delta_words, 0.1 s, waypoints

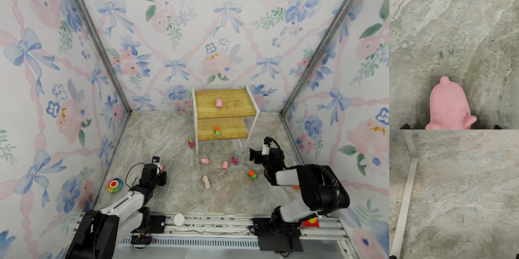R 369 807 498, -2 45 89, 100 3 1, 93. L -201 848 380, 7 69 72, 100 0 -9, 64. Camera 869, 0 78 63, 100 1 0

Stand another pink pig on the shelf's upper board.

R right 0 tipaway 0 L right 1 down 5 away 10 tipaway 2 ccw 1 open 1
